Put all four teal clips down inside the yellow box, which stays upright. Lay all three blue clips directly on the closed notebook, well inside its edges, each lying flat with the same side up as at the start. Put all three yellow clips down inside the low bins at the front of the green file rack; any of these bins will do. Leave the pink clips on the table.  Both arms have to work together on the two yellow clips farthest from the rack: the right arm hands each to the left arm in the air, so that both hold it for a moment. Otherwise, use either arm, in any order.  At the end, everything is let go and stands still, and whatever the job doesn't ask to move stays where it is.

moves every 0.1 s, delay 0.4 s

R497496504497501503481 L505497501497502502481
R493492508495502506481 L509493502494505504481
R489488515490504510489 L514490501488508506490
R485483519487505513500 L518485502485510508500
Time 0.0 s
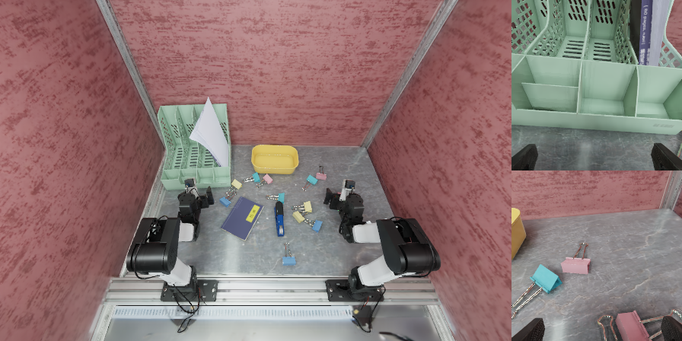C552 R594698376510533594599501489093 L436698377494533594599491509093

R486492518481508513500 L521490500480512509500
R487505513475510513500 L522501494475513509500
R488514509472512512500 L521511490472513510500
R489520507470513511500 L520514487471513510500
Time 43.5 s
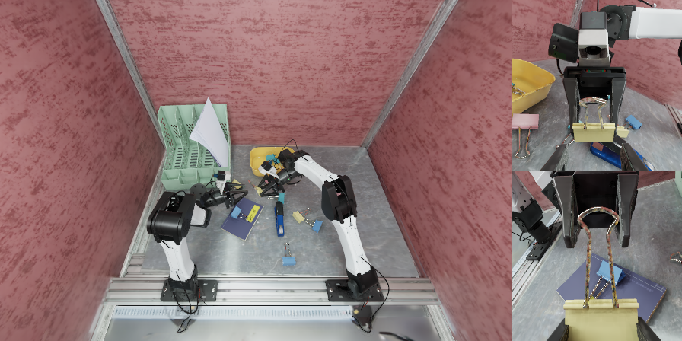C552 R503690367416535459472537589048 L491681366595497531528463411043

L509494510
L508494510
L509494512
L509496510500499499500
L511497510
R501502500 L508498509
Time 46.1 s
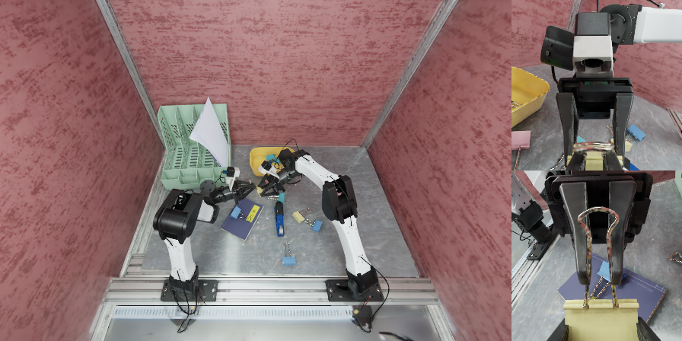C552 R504689367416535459472536589048 L500679370595496530527464411015

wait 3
R499501500500500500518
R499500500500500500518 L499500501
R500500500500500500513
L500498498
R510499504499500499500 L490497497502498500490
R520498508499501497500 L479497496502494501490
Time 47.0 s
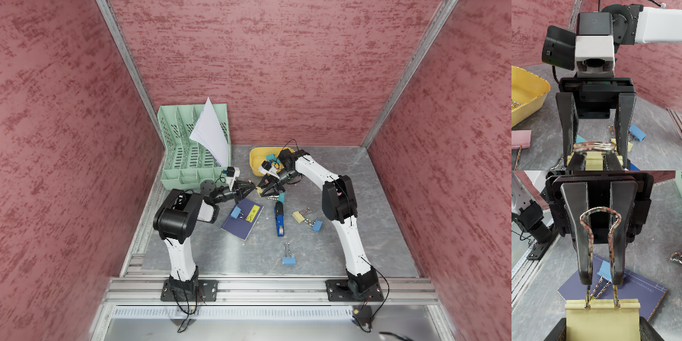C552 R504689367416535459472536589058 L500679370595496531528463411015

R525495508494503492500 L470495500501487502490
R532494510489506487500 L461491507501479503490
R529497502484508482508 L459486515501475505490
R523501494482508479508 L462487516500475506490
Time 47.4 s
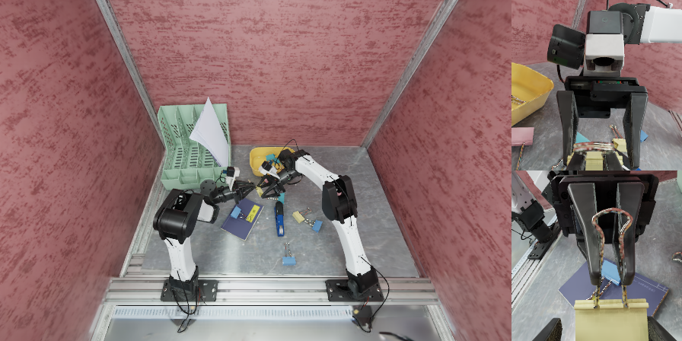C552 R504689366416535459472536589065 L499680370594497533529462412015

R517505489480509477505 L462491519499474507490
R516502490481511476500 L461496520497474508490
R515497491484512476500 L459497522496474509490
R514492492486513477500 L457495523497474510490
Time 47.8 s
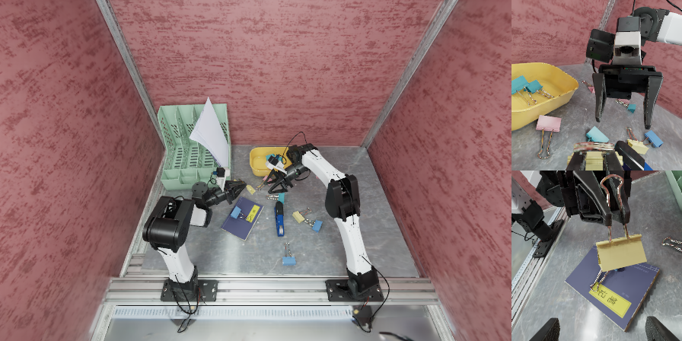C552 R512686369417540461480544587070 L489678373586500551547461421015

R512491493487513478500 L457494523497474511490
R512493494488514478500 L457492524497475513490
R511497494488514478500 L456493523496475514490
R510498493489514478500 L455494522495476515490
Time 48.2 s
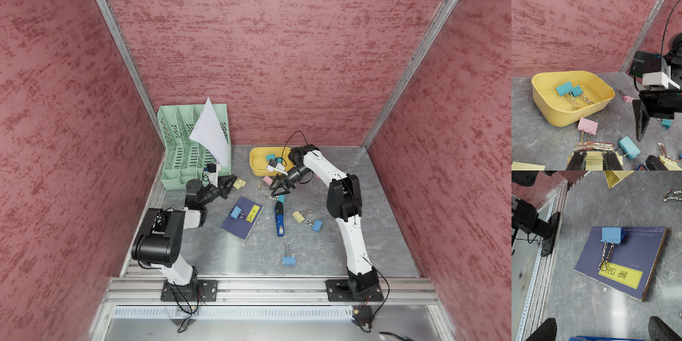C552 R517689366423549459500563577073 L478676380570508571568462437015

R509497495490515478500 L456501521493477515490
R509496496492516479500 L457507520491478516490
R510496498493517479500 L461506518492480515490
R512497499493518479500 L464505516492482515490
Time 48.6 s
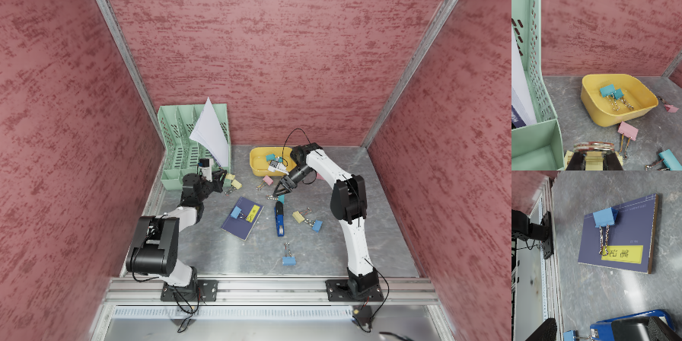C552 R521689363430560460525572565073 L464676388546521586587469462015

R512497500493519479500 L468506514493485514490
R512498499493519479500 L471506512493488513490
R512498498494520479500 L475505510494490511490
R512498498495520480500 L479503510496492510490
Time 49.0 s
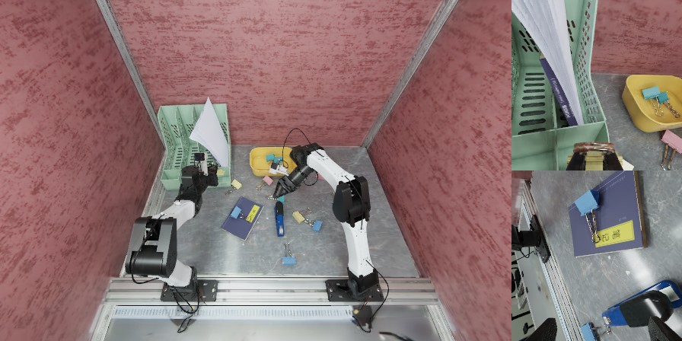C552 R523689361437567462545572553073 L454678394526532591595478480015

R513498499496521480500 L482501509497493508490
R513497500497521480500 L485500508498494507490
R513498501497522480500 L486499507498495506490
R513498500498522480500 L488498507499496505490
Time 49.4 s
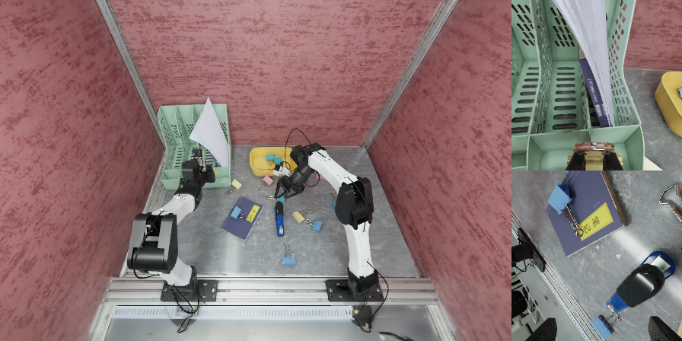C552 R527691359446576464568564534073 L446680398509541591599489495015

R513499500499523481500 L489497507499496505490
R514499501500523481500 L489498508500497505490
R514498502501524481500 L489497508500497505490
R513498503501524482500 L489496508500497505490
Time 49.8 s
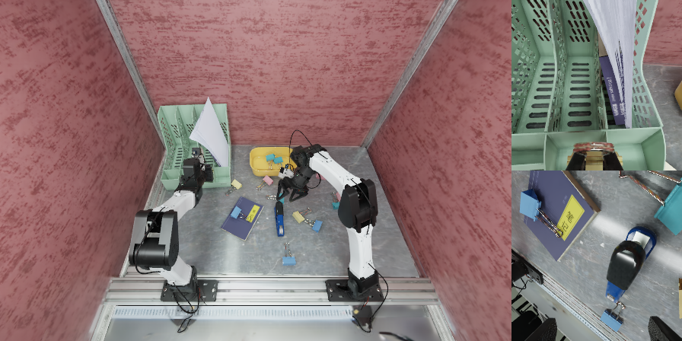C552 R531692357455583467584552515073 L443682399502545589600494501015

R513499502502525482500 L491495507501498504490
R514500502503525482500 L494493506502499503490
R514500502504525482500 L496494504
R514499504505526483500 L497494504
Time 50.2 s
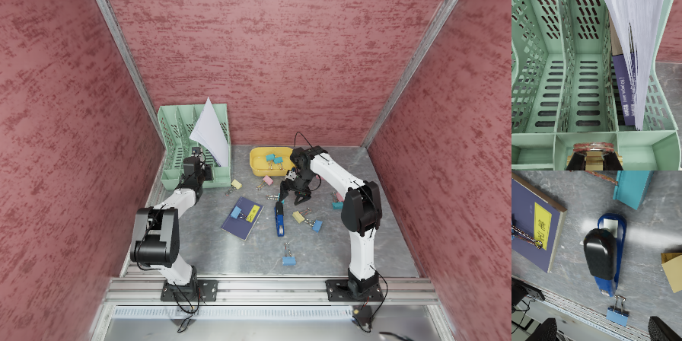C552 R534693355463588470593538498073 L441683400497547588600497505015

R514499504506526483500 L497494504
R514499504507527484500 L497494504
R515500504508527484500 L498494504
R515500505509527484500 L499494504
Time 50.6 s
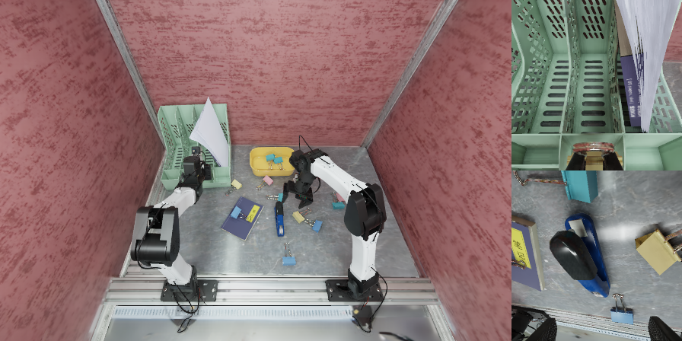C552 R538694353475593475595519475073 L440683401495548588600499506015

R515500506510527485500 L500494503
R515500507510528485500 L501496503
R515500506511528486500 L501497502
R515500507512528486500 L501499501
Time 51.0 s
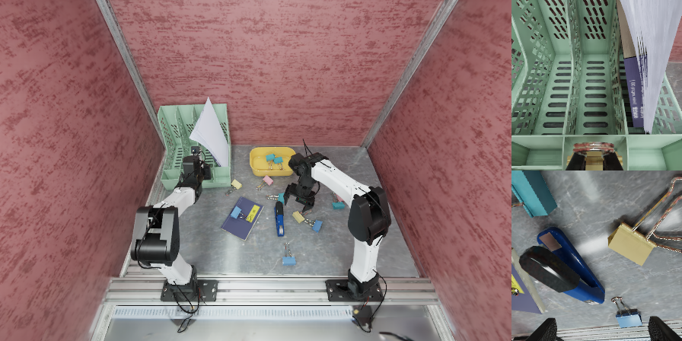C552 R541696351483596480590507456073 L439683401494547588600500506015

R514505506512527487500
R513509506512526488500
R511511507511521491500
R508510509510516494500
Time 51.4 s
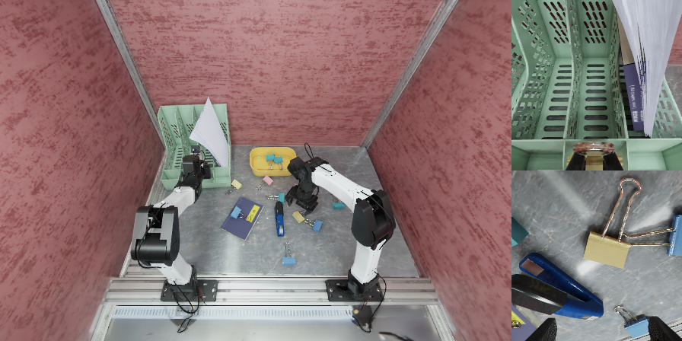C552 R545698349493599486577496437073 L439682402494546589600500506015

R504507512510511496500
R502504512510508497500
R501502512509506498500
R501502512508504499500
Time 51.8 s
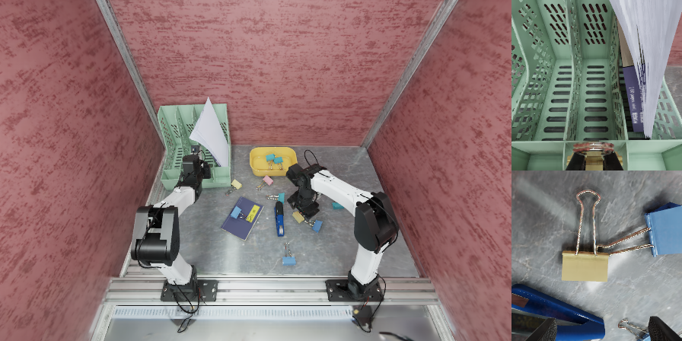C552 R548702347501599489562491422073 L439682402494546589600500506015

R501502513508503499500
R501502513508503499500
R501502513507503498500
R501502513507503498500
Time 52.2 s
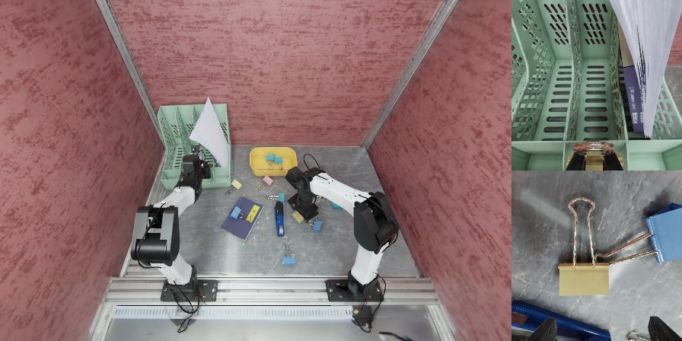C552 R548706347502600492557492418073 L439682402494546589600500506015

R502501511506503498500
R502501510506503498500
R503501508505503497500
R503500508505503497500
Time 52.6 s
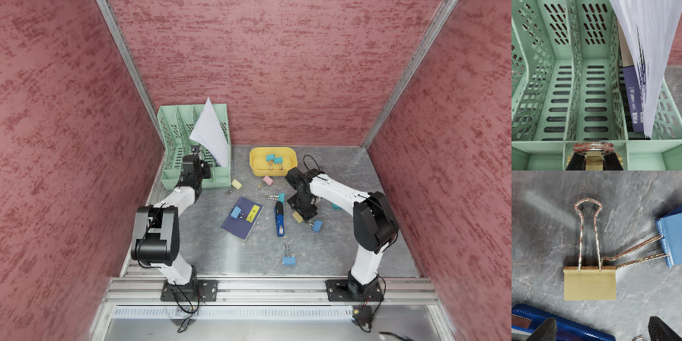C552 R548707349501600494557494418073 L439682402494546589600500506015

R503499508505502497500
R503499508504502497500
R503499506504502498500
R502499505503501498500
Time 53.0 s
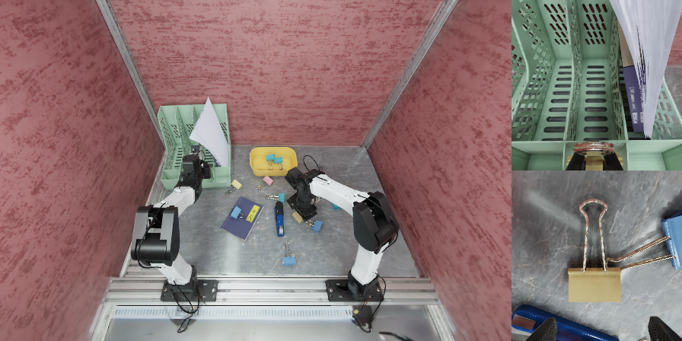C552 R548708349501600495556496417073 L439682402494546589600500506015

R501499503
hold
hold
hold
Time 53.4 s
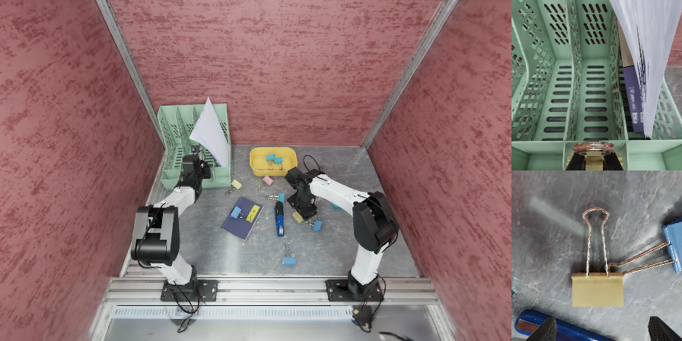C552 R548708351503600498555497416073 L439682402494546589600500506015

hold
R498505500499500501500 L500509498
R497510500498499501500 L500518497
R497519500 L501530497
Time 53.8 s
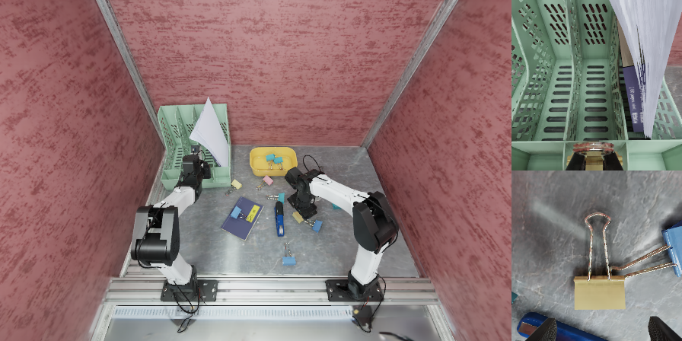C552 R549708351504600499554497416073 L439682402494546589600500506015

R498528498 L501537497
R499531497497499500500 L501537500500501499490
R499529497497499500500 L502532503
R498522499 L502526508504501499490
R497517500 L501523510504501499490
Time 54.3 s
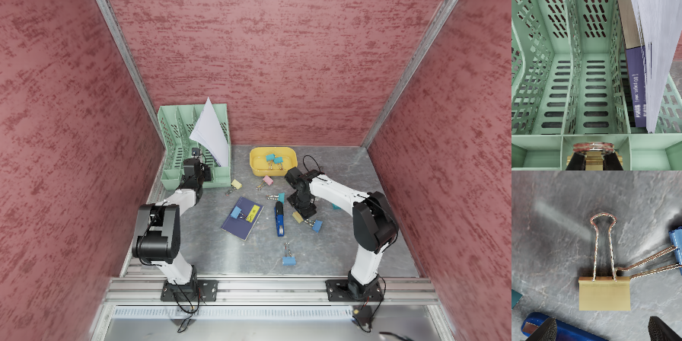C552 R548709352503600501555499416073 L439688401494547588600500506015

R498514499 L501514513505501499490
R499512498497499500500 L501505514506501499490
R500510496496499500500 L501499513506501499490
R500510495496499500500 L500495513506501499490
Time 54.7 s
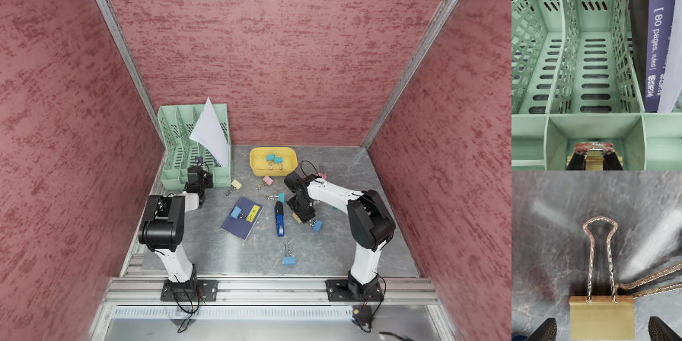C552 R549715352504600500555498416073 L439701401495549587600500506015

R500509495496499500500 L500492511505501499518
R500509495496499500500 L500492509504500499518
R500508496497499500500 L501492507503500499515
R500505497 L501494506
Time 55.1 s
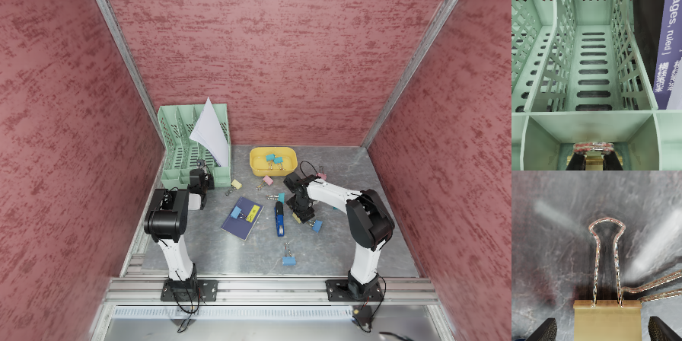C552 R548716352503600501555499416073 L439706404495547588600500505015

R500502499499500500462 L500497495499500500500
R499501500500500500462 L500499484495499500500
R500501500500500500480 L500487479496499500500
R500500500500500500488 L501473475498499500500
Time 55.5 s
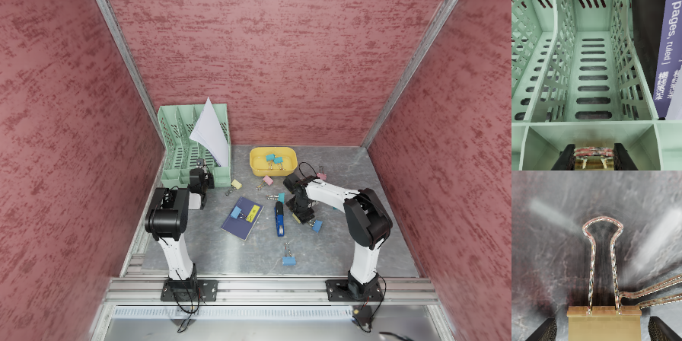C552 R548718351504600498555497416073 L439705405496545589600499505032

R500500500500500500488 L501465482
R500500500500500500488 L501468487502499500500
R499490501 L501486490
R499482502501500501490 L501498491497499500500
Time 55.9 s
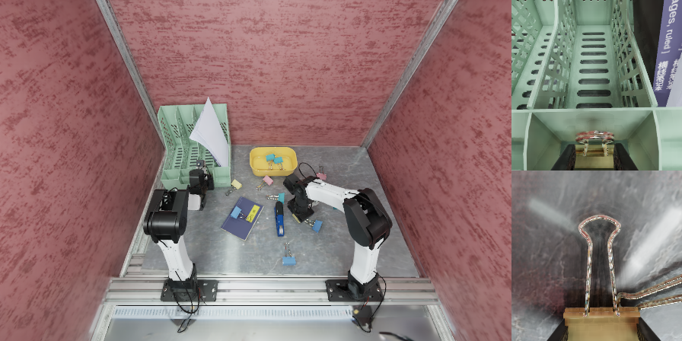C552 R548718351503600498555496417048 L439705402496548588600500505032

R498476503 L500502492496499500500
R498476504 L500500493
R498473503 L500498494
R500474501 L500496495
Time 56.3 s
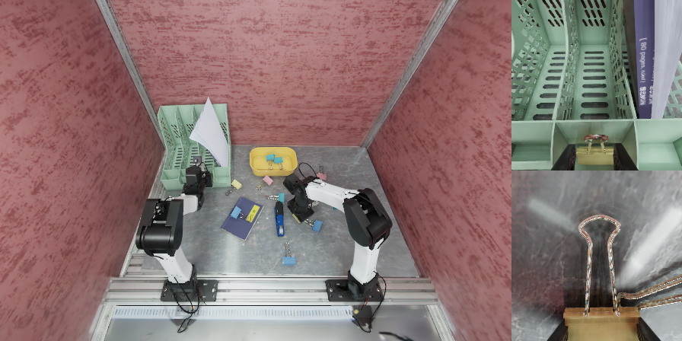C552 R548718351503600497555496417048 L439695400496544590600499505032

R500472500 L499495496
R499471502502500501490 L499497496
R499470502 L500500497
R499474503503500502490 L500503498
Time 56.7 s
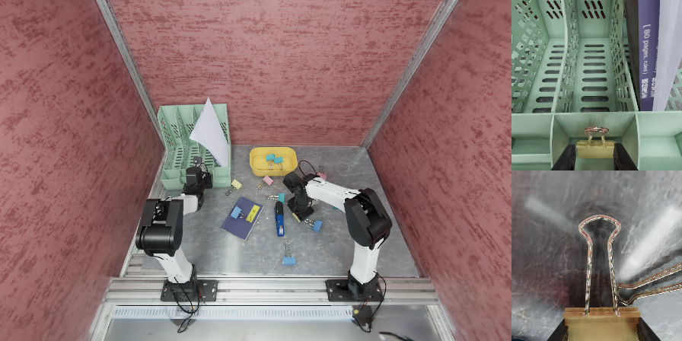C552 R548716351504600496555495417048 L439696399495546588600500505032

R500476501503500502490 L500503499
R500475501503500502490
R499475503503500502490
R498476504504500502490
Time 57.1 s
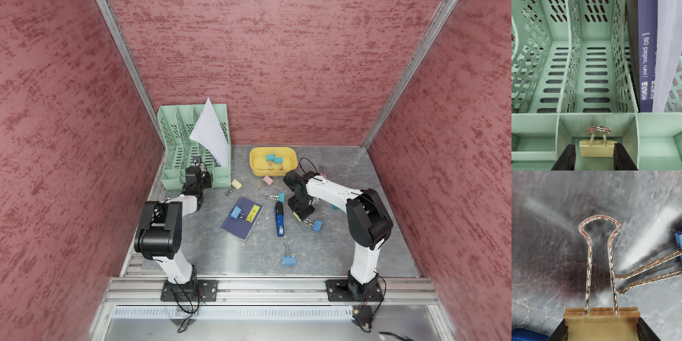C552 R548713351505600495555493417048 L439695398494546589600500507032

R498478504504500502490
R498481503504500502490
R499481503504500502490
R499481504504500502490
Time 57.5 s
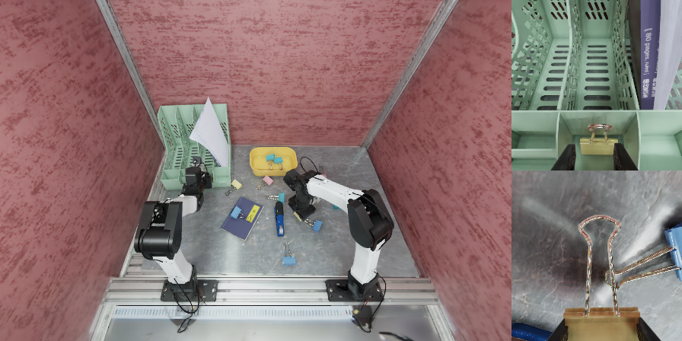C552 R549711350505600494555492417048 L439695398494547588600500507032

R499481504504501502490
R498483504504501502490
R499489502
R501497500
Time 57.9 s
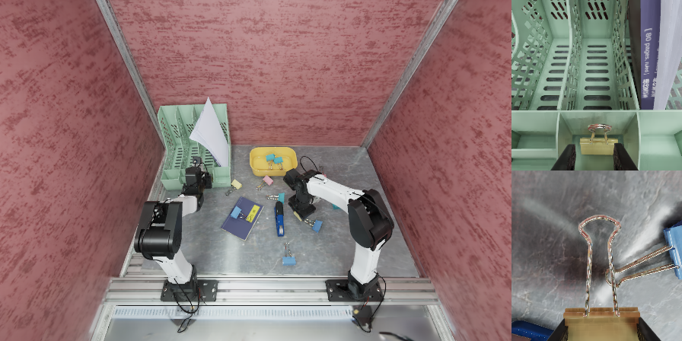C552 R549710350505600494555492417048 L439695398494547588600500507032

R502502500
R501502500
R500502500
R500502500
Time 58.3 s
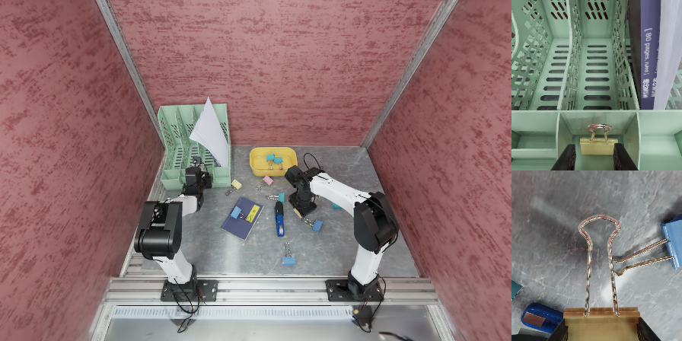C552 R548705351503600498555497417048 L439695398494547588600500507032

R501502501
R501502501
R501502501
R500502500
R500502500
R500502500
R498502501500498503490 L502492500499504500511
R495501502501496507490 L504484499498509501511
R487495502503492514490 L510479492493515501506
R479489500504487520490 L516471488491520501500
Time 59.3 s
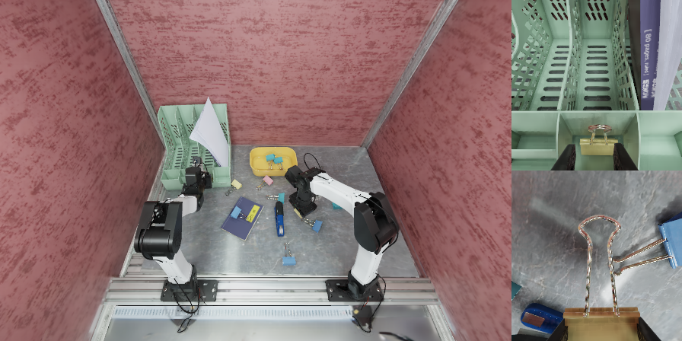C552 R548705351503600498555497416048 L439695398494546588600500507032

R474482500506485523490 L518468483489523500500
R471478502508483525490 L521475478486526500500
R470481501509481525490 L524484473484527498500
R470484501509480525490 L525489470483528496500
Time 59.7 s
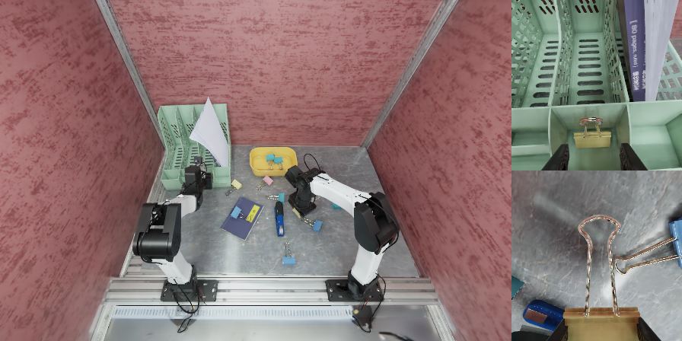C552 R546706351498600499558500418048 L441694396501551586600500499042

R470485501510480525490 L526491467483528494500
R469484502512480525490 L527489466485529492500
R469482503514479525490 L528488465486529489500
R468480503515479525490 L528488465487528487500
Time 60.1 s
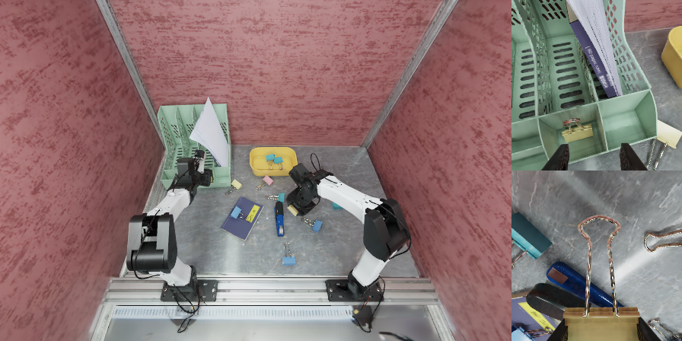C552 R540701351478598504566518427048 L446685392519558579598498478042

R468480504516479525490 L529487465489527484500
R469480504517479524490 L529488465490527482500
R470480504518479524490 L529489465491526480500
R470480504519478524490 L529487465492525478500
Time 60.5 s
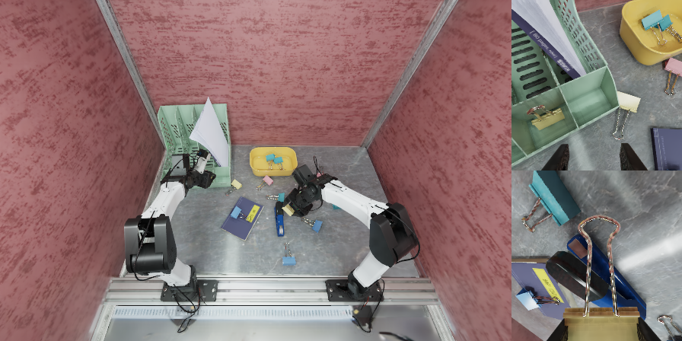C552 R533698351457590507572538443048 L453681384543567561588486454042

R469482503519478524490 L529485465494524476500
R469484502519478523490 L529482466496522474500
R469485501520478523490 L528484466496520472500
R468485499521477523490 L527485465496518471500
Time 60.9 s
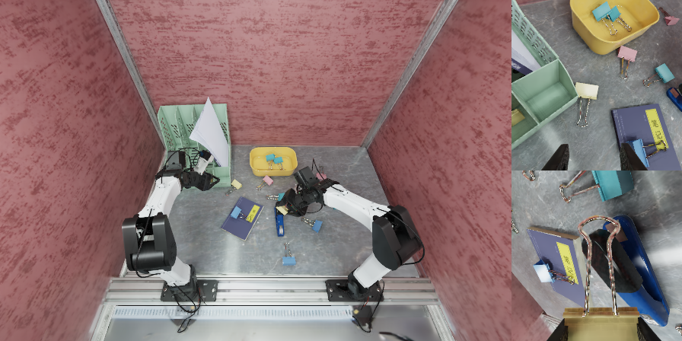C552 R527697351443582508573554458048 L459679377562564546574472439042

R468485498521476523490 L526486467497516472500
R468485498521476522490 L526488468497514473500
R469486498521477522490 L523486475499511476500
R471487496522477522490 L520484482500508479500
